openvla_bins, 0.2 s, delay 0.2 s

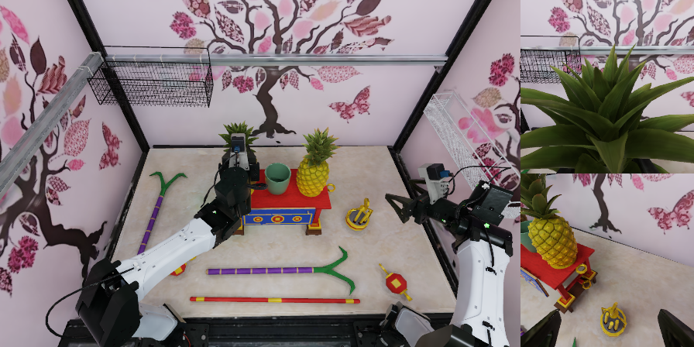R 382 46 714, -50 -40 77, 85 -40 34, 91. L -56 -68 728, -3 -80 60, 100 -2 3, 39. Camera 880, 0 -63 -77

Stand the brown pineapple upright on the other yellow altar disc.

128 128 128 128 128 128 255 127 128 129 128 128 128 0
